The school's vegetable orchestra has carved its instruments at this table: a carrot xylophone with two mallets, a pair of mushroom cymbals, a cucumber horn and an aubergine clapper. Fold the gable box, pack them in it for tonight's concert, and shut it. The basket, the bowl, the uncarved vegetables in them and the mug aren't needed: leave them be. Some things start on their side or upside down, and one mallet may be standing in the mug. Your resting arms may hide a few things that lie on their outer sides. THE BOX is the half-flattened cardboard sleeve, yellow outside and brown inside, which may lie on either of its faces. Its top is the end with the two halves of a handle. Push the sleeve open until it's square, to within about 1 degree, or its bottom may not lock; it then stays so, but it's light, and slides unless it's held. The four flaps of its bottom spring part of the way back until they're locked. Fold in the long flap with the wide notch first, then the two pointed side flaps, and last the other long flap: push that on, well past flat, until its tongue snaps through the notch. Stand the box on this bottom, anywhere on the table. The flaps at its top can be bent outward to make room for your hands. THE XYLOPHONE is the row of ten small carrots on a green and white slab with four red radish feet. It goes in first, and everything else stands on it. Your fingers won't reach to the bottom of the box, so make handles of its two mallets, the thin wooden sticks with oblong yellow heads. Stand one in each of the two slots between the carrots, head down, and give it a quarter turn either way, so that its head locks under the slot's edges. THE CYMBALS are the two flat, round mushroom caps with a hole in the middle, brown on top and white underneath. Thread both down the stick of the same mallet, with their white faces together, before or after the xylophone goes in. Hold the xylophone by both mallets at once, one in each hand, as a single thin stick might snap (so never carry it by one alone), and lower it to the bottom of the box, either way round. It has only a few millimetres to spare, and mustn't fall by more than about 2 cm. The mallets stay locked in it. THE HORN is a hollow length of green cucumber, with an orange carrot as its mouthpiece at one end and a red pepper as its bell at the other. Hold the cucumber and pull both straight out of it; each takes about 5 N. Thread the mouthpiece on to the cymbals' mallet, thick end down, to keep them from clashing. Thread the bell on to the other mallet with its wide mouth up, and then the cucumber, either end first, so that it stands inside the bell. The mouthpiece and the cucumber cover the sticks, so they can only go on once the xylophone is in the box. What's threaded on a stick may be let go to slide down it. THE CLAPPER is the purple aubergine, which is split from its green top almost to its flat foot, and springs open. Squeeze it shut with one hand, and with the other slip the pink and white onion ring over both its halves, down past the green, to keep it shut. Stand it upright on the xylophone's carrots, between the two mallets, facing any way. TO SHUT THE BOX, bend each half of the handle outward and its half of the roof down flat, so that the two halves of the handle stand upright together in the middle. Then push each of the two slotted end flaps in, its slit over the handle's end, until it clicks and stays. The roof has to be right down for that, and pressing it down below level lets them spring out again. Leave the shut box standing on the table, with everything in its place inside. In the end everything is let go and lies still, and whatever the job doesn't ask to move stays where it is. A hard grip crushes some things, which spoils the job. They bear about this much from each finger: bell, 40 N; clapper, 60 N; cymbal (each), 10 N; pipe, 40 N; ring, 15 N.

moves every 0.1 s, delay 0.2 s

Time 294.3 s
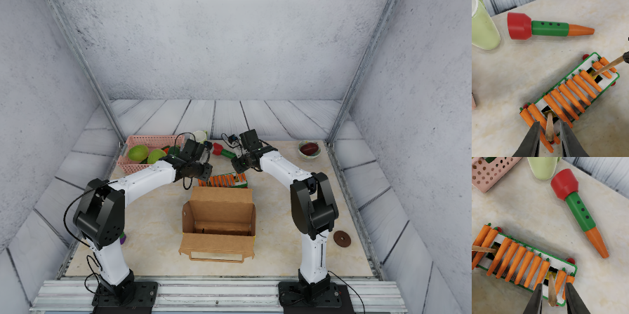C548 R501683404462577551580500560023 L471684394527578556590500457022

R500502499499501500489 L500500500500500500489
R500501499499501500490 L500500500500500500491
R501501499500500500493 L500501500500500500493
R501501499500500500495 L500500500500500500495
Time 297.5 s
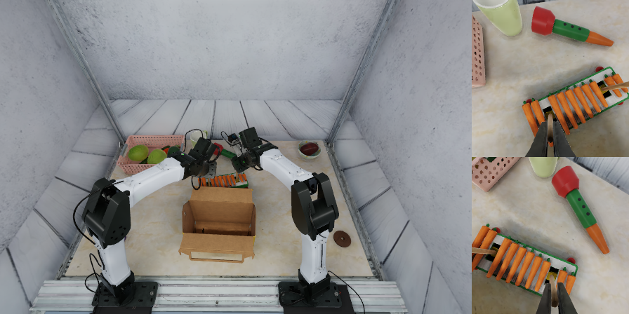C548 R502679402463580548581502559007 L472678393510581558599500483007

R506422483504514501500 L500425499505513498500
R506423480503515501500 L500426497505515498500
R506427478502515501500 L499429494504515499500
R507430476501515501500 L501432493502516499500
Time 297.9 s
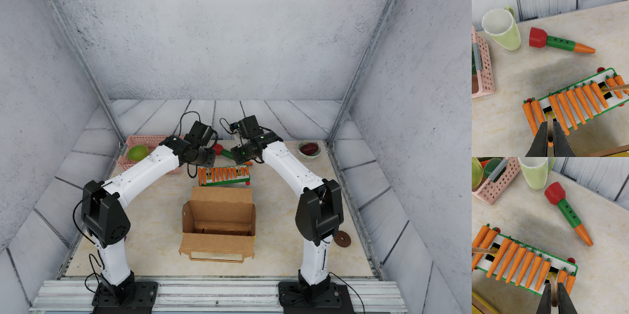C548 R504659399470578554588500548007 L473659394516580558596500474007

R509434474500515501500 L503436493501517499500
R508455480498511501500 L503456494500513499500
R503478488497507501500 L499479493499509500500
R498499480496504500500 L497499478497506502500
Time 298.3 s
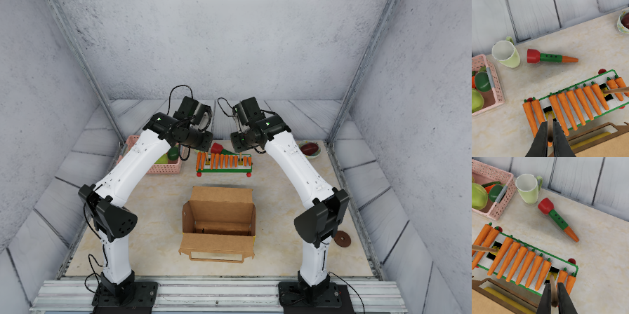C548 R506636393477575562593499536007 L474636394526576560592499461007

R495503469497502500500 L497504467497504502500
R496496468 L496498466
R500480464505502503500 L496480461506502498500
R500472463508502504500 L495471460509501496500
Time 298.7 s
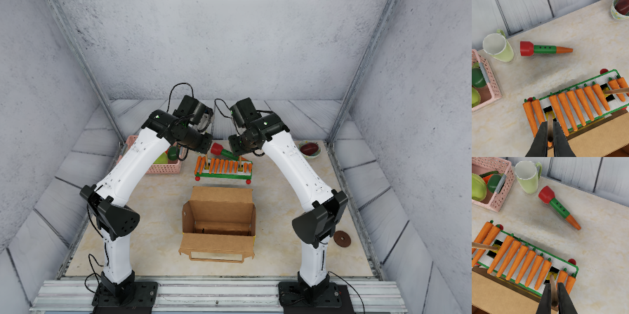C548 R505643384481583552594500534007 L474643386524583549591499458007

R499475469508501504500 L494476466508500497500
R498479470507502504500 L493479467507499497500
R498483469506502504500 L494483467507498497500
R497485473506502503500 L493486472506498497500
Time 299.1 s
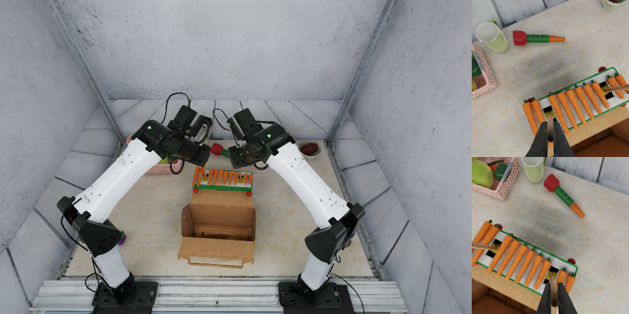C548 R505639372480582554594500535007 L474639373527582551589499455007

R498483470506503504500 L493484469507498497500
R498483468507503503500 L494483467507498497500
R498485472505503503500 L494486470506498497500
R499485470505502503500 L494486469505498496500
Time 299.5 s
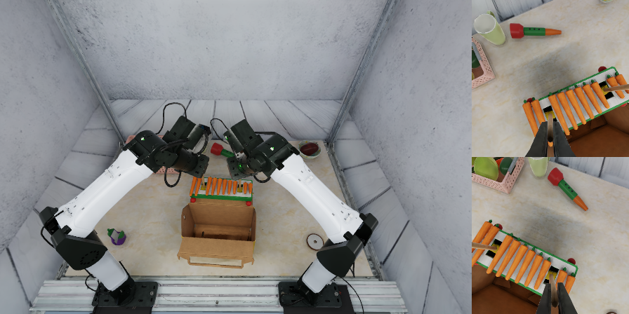C548 R504639360480581555594499535007 L474639361526582551589500455007

R498487472505502503500 L494488470505498497500
R498489471504502504500 L494490470504498497500
R499488482504503504500 L494489480505498497500
R498489487504502503500 L494490485505498497500
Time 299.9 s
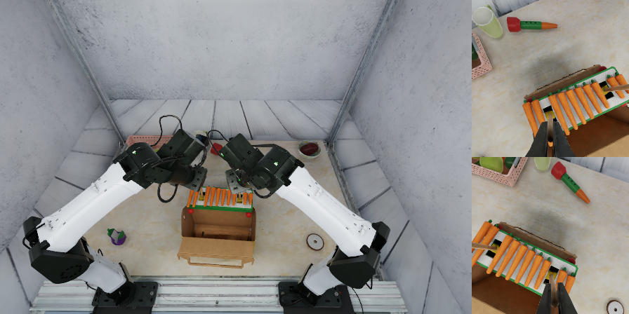C548 R504638349480581556594499535007 L473638350526582552589500455007

R497490489504502503500 L494491488505498497500
R498490488504502503500 L494491487504498497500
R499489489504502503500 L494490488504498497500
R499489492504502503500 L495490491504498496500
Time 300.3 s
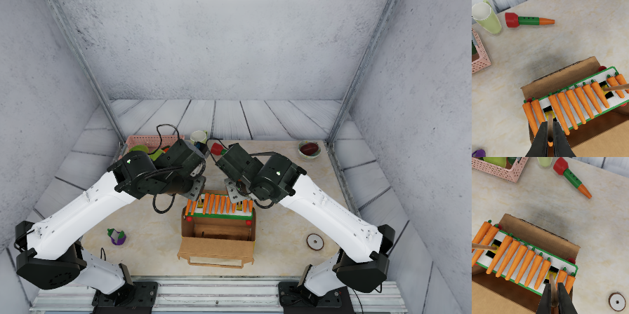C548 R503638344480581555594499535007 L473638345526581552589501455007

R499490494504502503500 L495491492505498497500
R498490494504502503500 L495491493505498497500
R499490494504502503500 L495491493505498497500
R498490495504502503500 L495491494504498496500
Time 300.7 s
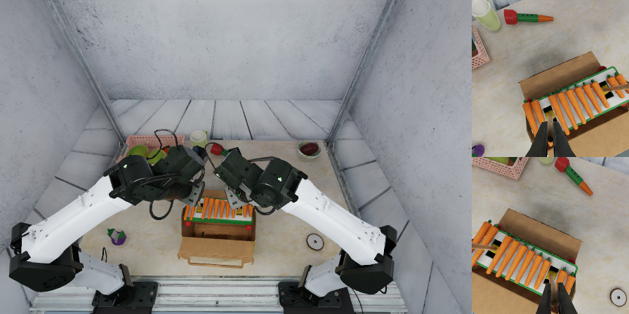C548 R503638340480581555594499535007 L473638341525581552589501455007

R499490498504502503500 L495491498504498496500
R499490501504502503500 L495491500504498496500
R499490503504502503500 L496491502505499497500
R499490503505502503500 L496491502505499497500
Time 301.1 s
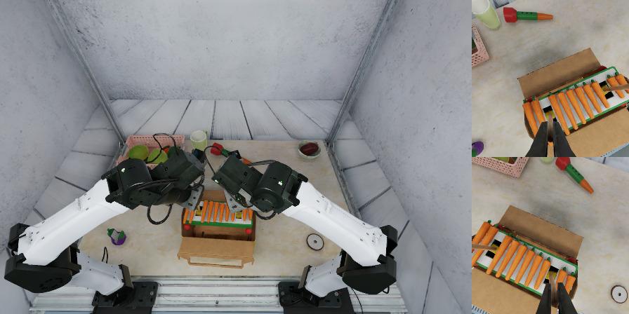C548 R503638338480581555594499535007 L473637339525582552590500456007

R499490503505501503500 L496491502505499497500
R499490503505501503500 L496491502505499496500
R499490504504501503500 L496491503504499497500
R500491504503501503500 L498493504504499497500
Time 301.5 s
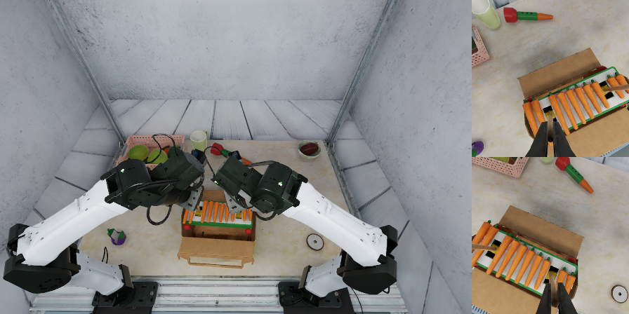C548 R503637338480580556594499534007 L472637338526581553590500456007

R500493503503501502500 L500496503
R500495502 L501498503
R500495501 L500498502
R499497500 L500499502
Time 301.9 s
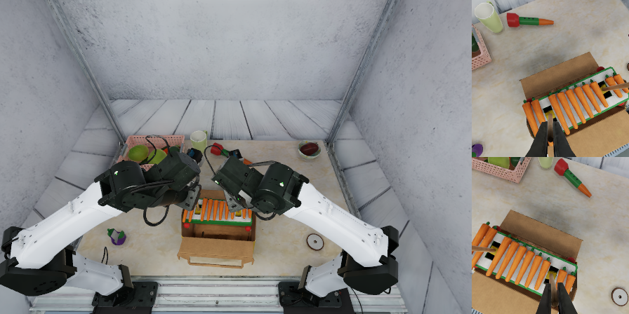C548 R503636339480579559594499533007 L472636339527579555590500456007

R498497499
R498498499
R498498499
R498499499
R498499499
R498499499
R498499499
hold
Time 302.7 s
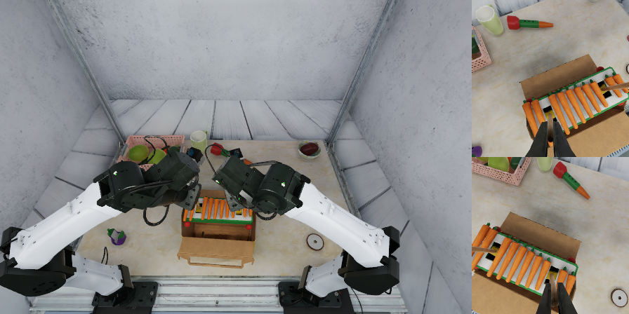C548 R503635339480578559594499533007 L472635339528578556590499456007

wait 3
R499500496 L501500497
R499500494 L501500495
R499500493 L501500494
R500500491 L501500492
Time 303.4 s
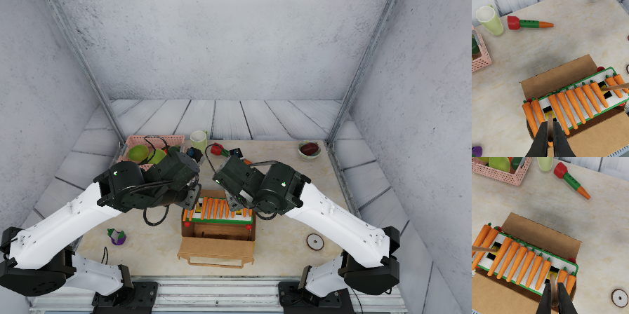C548 R503635338479578559594499534007 L472635339528578556590500456007

R501501491 L501500491
R501501492 L501500492
R501501496 L500500495
L500501497
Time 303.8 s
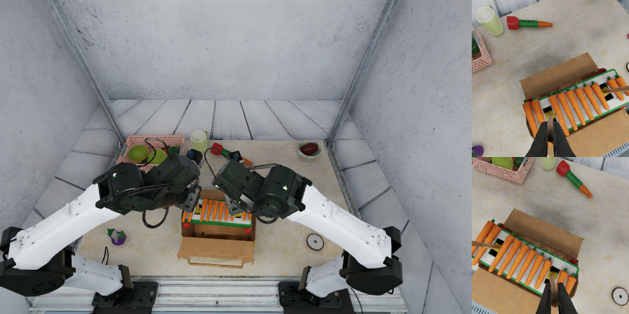C548 R503635335478578558594500535007 L472635337528578556589501455007

L500501497
L500501497
L500501497
L500501497
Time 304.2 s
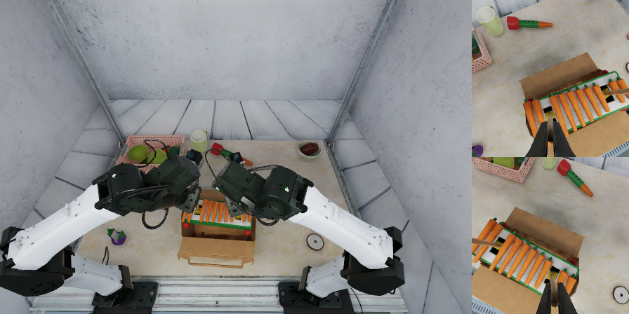C548 R503635335478578558594500535007 L472635337528578557590500456007

L500501497
L501501498
L501501498
hold
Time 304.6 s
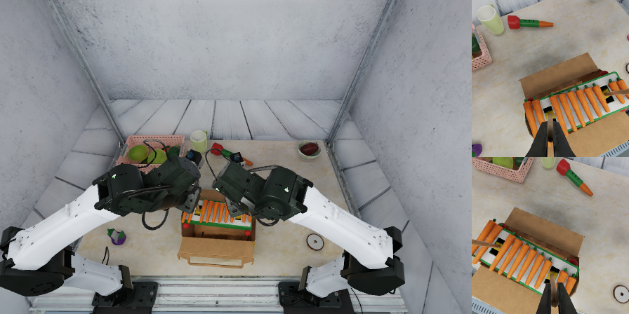C548 R503635335479578558594500534007 L472635337527578557590500457007

hold
hold
hold
hold
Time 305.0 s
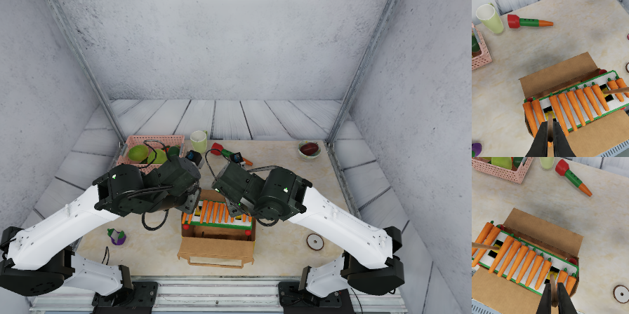C548 R503635335479578559594500533007 L472635337527578556590500457007

R501499501 L501500499
R502499502500501500500 L502499498
R502505502 L502505498
R502511502 L502511499
R501515502 L502516500
R501516502 L501517500
R501515502 L501515501
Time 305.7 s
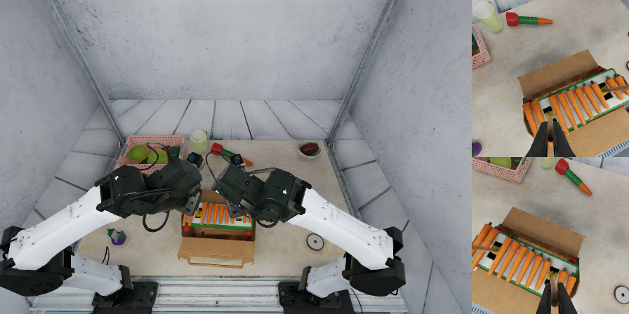C548 R503639335479578559594500533007 L472638336527579555590500456007

R501515502 L501515501
R502522501 L501522502
R502529501 L501530502
R501534501500500500500 L501535503
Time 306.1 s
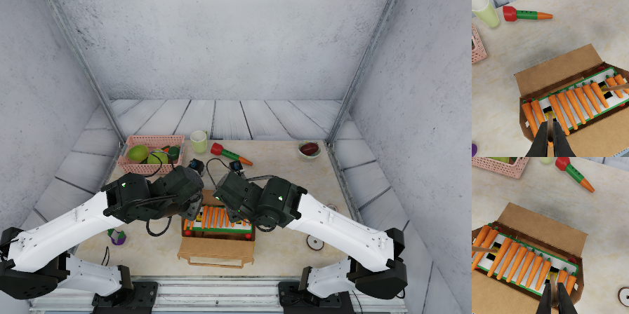C548 R503645335479578559594500533007 L472644336527579555590500456007

R499534500 L500536504501499499500
R499534501 L500535504
R499534501 L499535504
R500534501 L499535504
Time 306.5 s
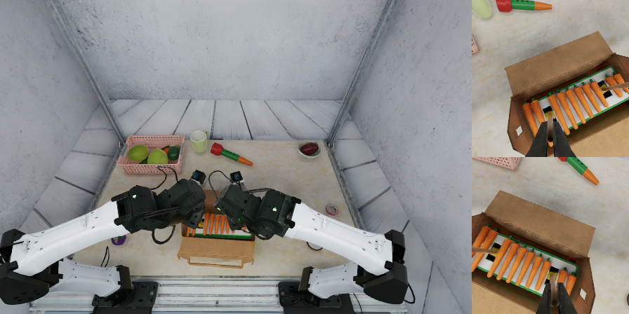C548 R503658335480578559594500533007 L472657335527580554590500456007

R500533501 L499535504
R500521501 L499523504
R500518501 L499520505
R499517501 L499518505
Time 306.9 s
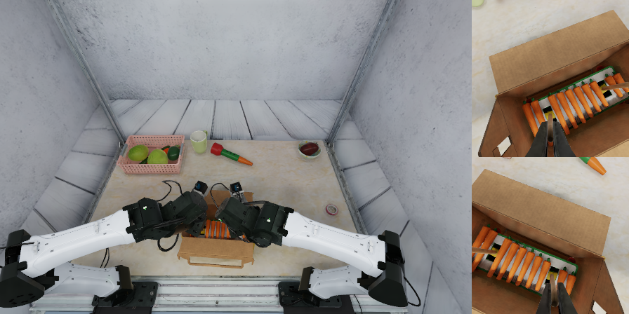C548 R504669335480578559594500533007 L472669335527580554590499456007

R499519501 L499520504
R499513501 L499514504
R500509501 L499510504
R500508501 L498509505
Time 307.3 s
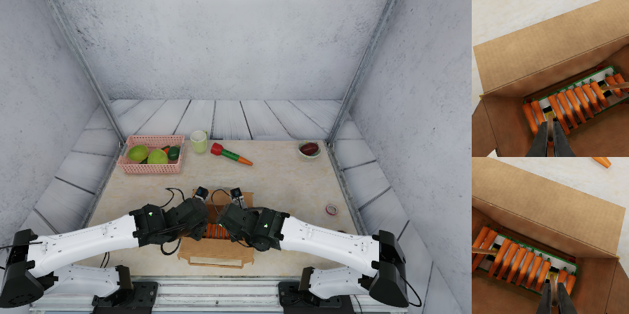C548 R504676335480578559594500533007 L472676335527580554590499456007

R500505501 L498506505
R500504501 L498505505
R500505501 L499505504
R500505501 L499506504
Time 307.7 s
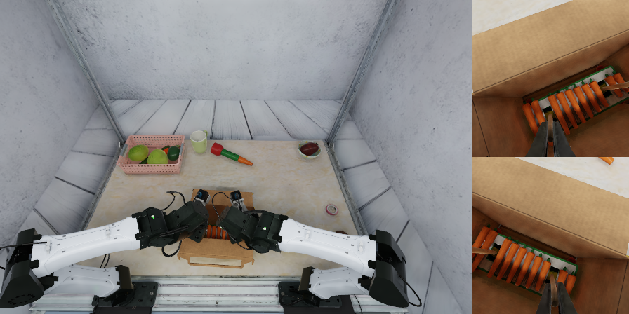C548 R504678335480578559594500533007 L472678335527580554590499456007

R500506501 L499507504
R500506501 L499507504
R500506501 L499507504
R499506500 L498505505
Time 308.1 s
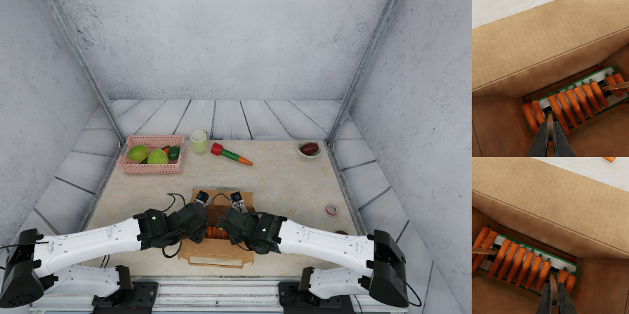C548 R504680335480578559595500533007 L472680335527580554590499456007

R498505499 L497504504
R498505498 L497504503
R498505498497499501500 L497504503
R498505498497499501500 L497504503
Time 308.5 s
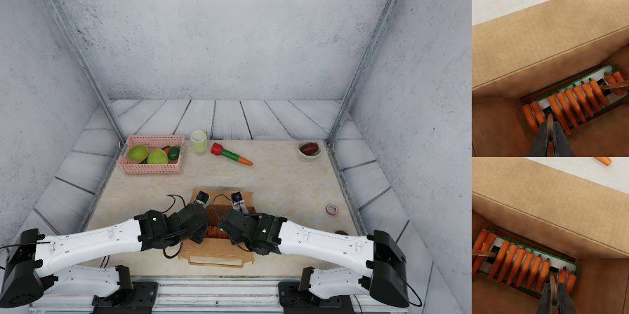C548 R504680336480577561595499532007 L473681335528579555590498456007

R498505497497499501500 L497504503
R498505497497498500500 L498504502
R498505497497498500500 L498503502
R498504497497499500500 L498503502
R497504497497499500500 L498503501
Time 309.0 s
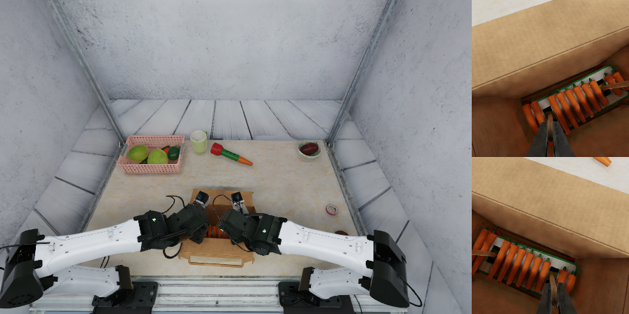C548 R504680336480577561595499532007 L473681335528578555590498456007

R498504497 L498503501
R498503498 L498502500
R498503498 L498502500
hold
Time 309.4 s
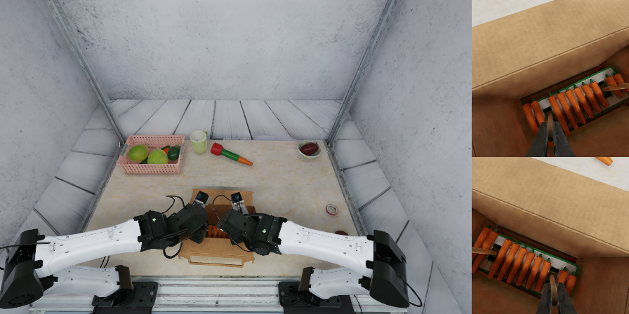C548 R504681335480578560594499533007 L472681336528578556590499457007

hold
hold
R501500500500500500514 L500501499500500501514
R501500501500501500512 L501500498500500501511
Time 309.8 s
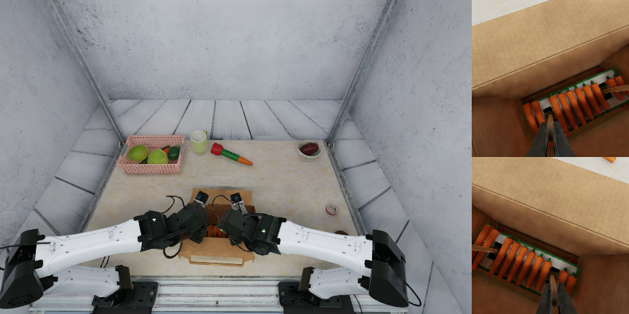C548 R504681335480578560594499533007 L472681336528578556590499457007

R504482502500501499507 L500482498500500501507
R509465503501501497500 L498465498
R510449503502501496500 L497449498
R512442503504501495500 L496443497
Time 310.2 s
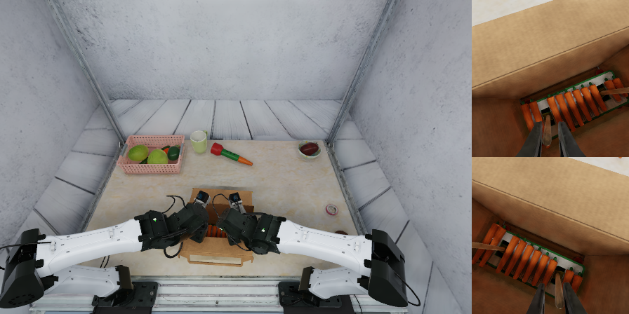C548 R501679335475579556594505534019 L473678336529578556590498457018

R518463501503502492500 L491466495498500505500
R523487499502502489500 L488488493497500507500
R524503499501502487500 L487504493497500508500
R521504500502502489500 L489505494497500507500
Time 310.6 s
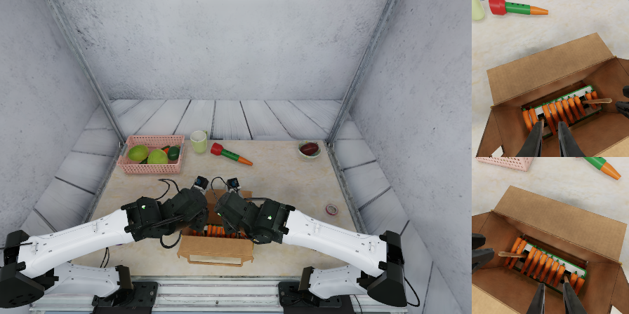C548 R498663335471577557593510535019 L475662337532575558590495456018

R519501502503502491500 L492502495498500504500
R517499502504502492500 L493500496499500503500
R516498503504502493500 L495499497
R513496504504502495500 L497497498
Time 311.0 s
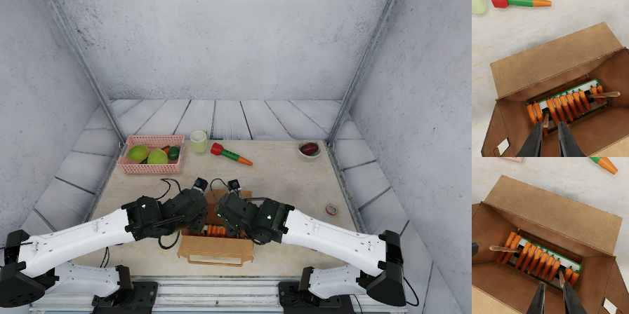C548 R501665334475579555594506534019 L473664336528578556590499457018

R509495504504502497500 L499496499
R505495503503501499500 L500495500
R501496502 L501495501
R499497501 L500496501
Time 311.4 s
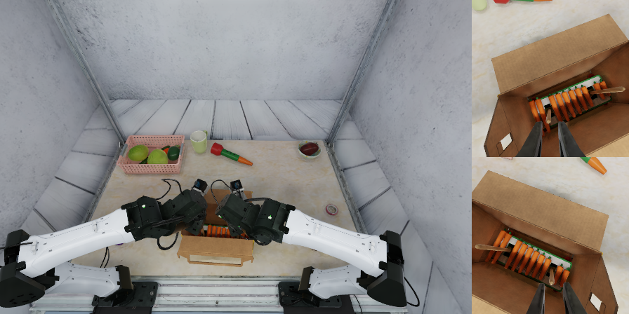C548 R504665335480579558595500532019 L472665336527579555590500456018

R498498500 L500497501
R498498500 L500498501
hold
hold
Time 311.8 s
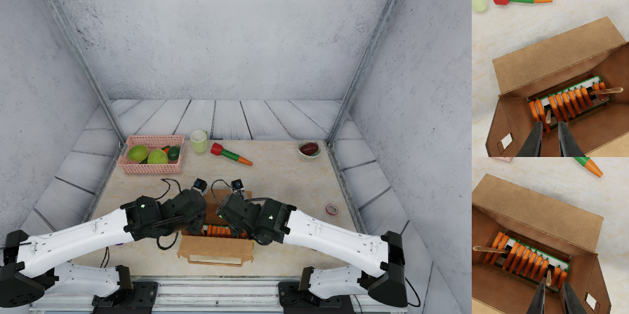C548 R504664336480578559595500532019 L472664336527579555590500456018

hold
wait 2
R517487498498504498500 L486488515500493500500
R535474496495509495500 L472476529500487500500
R548476495493513494515 L465470535500484500500
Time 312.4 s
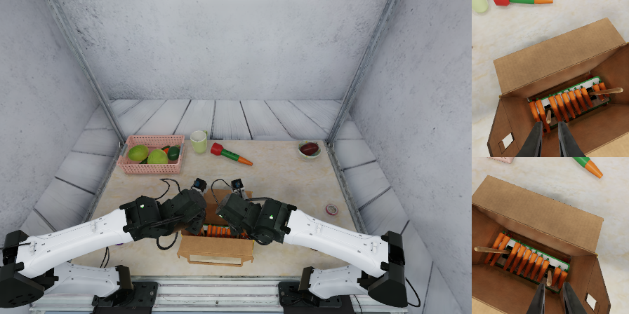C548 R504663335480578559595500532019 L472663336527578556590499457018

R556489492491515493515 L466476531499486502500
R559506489489516491508 L469486523496489505500
R542511489490511492500 L479497513495494506500
R538509490490511495514 L480501514495494506500
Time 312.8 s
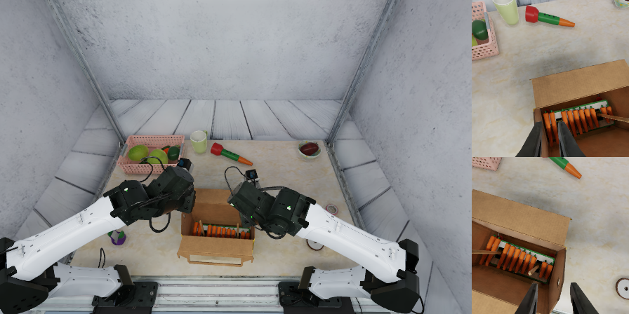C548 R518654336490581558598498519033 L462651349519575564597495476018

R539508490490511497514 L478503515494494505500
R546507490490514498507 L474500522495491505500
R535506489491510498500 L482502516495494504500
R534508488490509498514 L484508515495495503500
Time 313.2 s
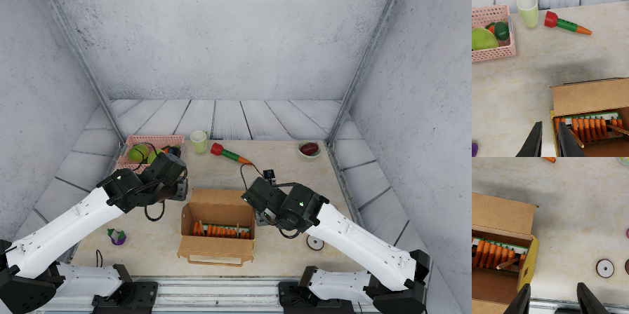C548 R531655335500584554600495507047 L454647355510576565599497488018

R536510489489509498514 L481514518495494503500
R544509489489511499507 L475517524495491503500
R532508488491506499500 L485515518496494502500
R530510487490504500515 L487518520496495501500
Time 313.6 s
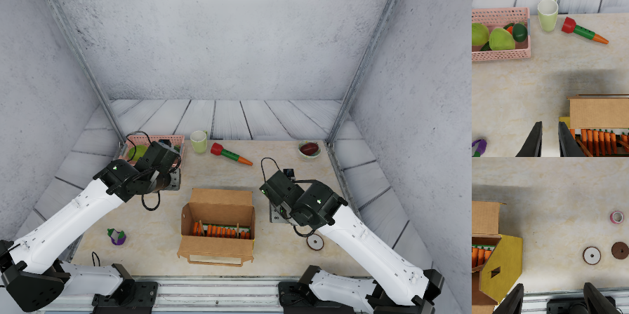C548 R544654334508587549600496492060 L446648361502576565600499499018

R531512488489504500515 L485522523497494500500
R540512489489508501507 L478528528497491500500
R526512489490503501500 L486527521496494501500
R521516489491500502514 L488527522496494500500
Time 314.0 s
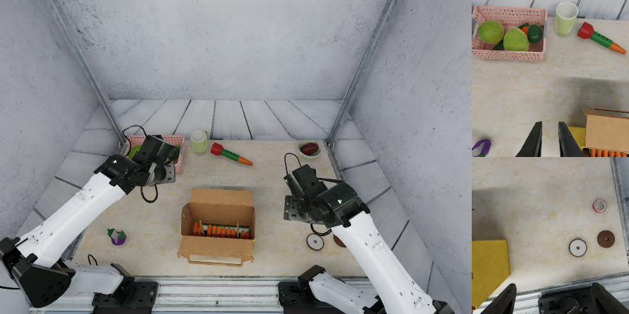C548 R557654332513589544598496479075 L439651368494576564599499510018

R519521491491499503514 L485527525497493500500
R527524492491503504507 L477531530497490500500
R521531495493501504500 L484527521497493500500
R514539499495499505500 L495520512497498500500
